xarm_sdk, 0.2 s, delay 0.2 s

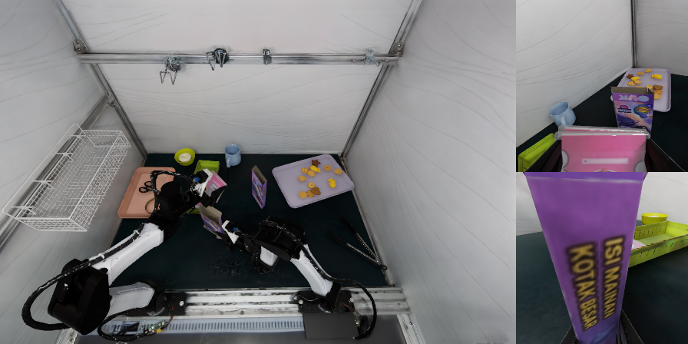R 265 96 47, 55 83 -12, 83 -55 -1, 26. L 359 98 276, 74 -66 -13, -67 -71 -20, 72. Camera -125 -41 927, 63 -2 -78, -2 -100 1
right.set_servo_cartesian([265.5, 96.3, 46.9, -177.2, -83.1, 53.8])
right.set_gripper_position(239)
left.set_servo_cartesian([359.2, 98.0, 276.3, -122.1, -76.3, -100.6])
left.set_gripper_position(651)

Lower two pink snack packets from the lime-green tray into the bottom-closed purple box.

right.set_servo_cartesian([265.6, 96.5, 47.0, -177.2, -83.1, 53.8])
right.set_gripper_position(189)
left.set_servo_cartesian([307.8, 127.2, 312.2, -17.5, -75.6, -196.8])
left.set_gripper_position(611)
